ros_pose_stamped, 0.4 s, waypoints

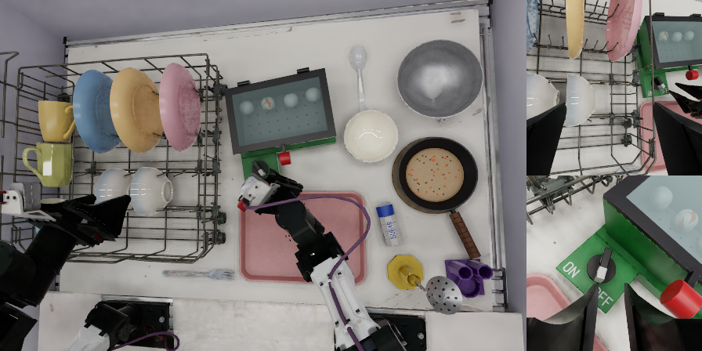R 349 -64 86, 67 63 -39, 74 -63 23, 26. L 297 201 306, 85 -17 -51, -2 -96 29, 89. Camera 288 -206 876, 8 19 -98, 0 -98 -19
right_pose: {position: {x: 0.3493, y: -0.0636, z: 0.0860}, orientation: {x: -0.729, y: -0.405, z: -0.535, w: 0.137}}
right_gripper: {position: 0.0258}
left_pose: {position: {x: 0.2974, y: 0.2007, z: 0.3062}, orientation: {x: 0.866, y: 0.061, z: 0.479, w: 0.131}}
left_gripper: {position: 0.0894}

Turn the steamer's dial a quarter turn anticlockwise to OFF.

right_pose: {position: {x: 0.3566, y: -0.0477, z: 0.0587}, orientation: {x: -0.758, y: -0.343, z: -0.539, w: 0.133}}
right_gripper: {position: 0.0263}
left_pose: {position: {x: 0.2974, y: 0.2007, z: 0.3064}, orientation: {x: 0.866, y: 0.061, z: 0.479, w: 0.131}}
